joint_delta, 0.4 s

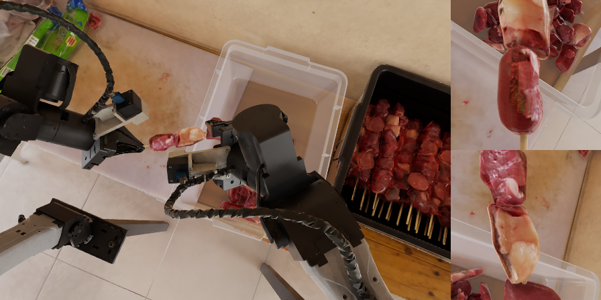R joints 49 94 87 -37 -13 -69, 271 67 251, 28 68 -68, 73 31 61, 57. L joints -2 65 63 -71 40 41, 214 197 218, 20 -65 -73, -78 -56 28, 3. Camera 148 -7 742, 23 9 -97, 38 -93 0

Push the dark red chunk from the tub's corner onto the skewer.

R482548564402601838507 L510307402601334135497
